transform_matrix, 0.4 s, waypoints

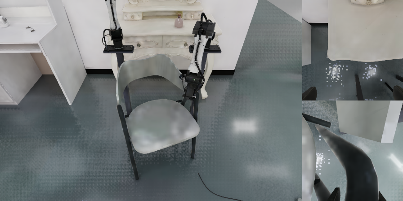R -248 -216 -155, 54 -19 -82, 51 -70 50, 40. L 279 348 320, 49 1 -87, 1 -100 0, 94. Camera -1133 -3 597, 72 6 -69, 5 -100 -3
right matrix: 0.669 0.509 0.541 -0.248 0.687 -0.701 -0.190 -0.216 0.282 0.499 -0.819 -0.155; gripper: 0.040
left matrix: 0.871 0.014 0.490 0.279 0.013 -1.000 0.006 0.348 0.490 0.002 -0.872 0.320; gripper: 0.094

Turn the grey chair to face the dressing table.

right matrix: 0.561 0.572 0.599 -0.229 0.777 -0.613 -0.143 -0.220 0.285 0.546 -0.788 -0.148; gripper: 0.000
